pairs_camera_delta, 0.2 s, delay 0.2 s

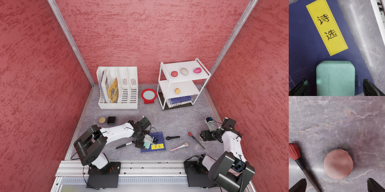R 446 277 828, -6 30 95, 99 -10 9, 82. L 11 330 816, 36 68 64, -33 74 -59, 76. Camera 884, 0 -63 -78

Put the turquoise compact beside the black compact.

R: position x=+0 y=-1 z=+0 rotation rx=+0.2 ry=+0.1 rz=+0.0 grip=-1 | L: position x=+0 y=+11 z=+11 rotation rx=-0.3 ry=-0.9 rz=+0.1 grip=-1
